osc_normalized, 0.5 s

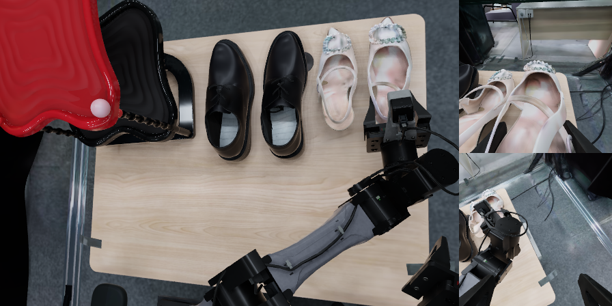R 219 -317 329, 62 -22 -76, -44 -89 -10, 91. L 471 -230 95, 95 11 -30, 10 -99 -5, 60. Camera 300 -199 867, 9 34 -94, 3 -94 -34

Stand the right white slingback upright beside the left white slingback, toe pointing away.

[0.000, 0.000, 0.000, 0.000, 0.000, 0.000, -0.99, 0.011, 0.000, -0.118, -0.038, -0.029, 0.034, 0.57]
